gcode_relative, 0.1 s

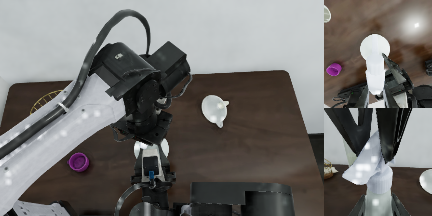R 187 38 111, 99 11 -4, 11 -99 1, 35. L 188 44 192, 0 -4 -100, -39 -92 4, 20. Camera 3 1 720, 43 2 -90, 1 -100 -1

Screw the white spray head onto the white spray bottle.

T1 G91 G1 X0.0 Y0.0 Z0.0 A0.0 B0.0 C0.0 S25.0
T2 G91 G1 X0.2 Y-0.4 Z-0.4 A0.2 B-0.1 C-9.1 S9.1
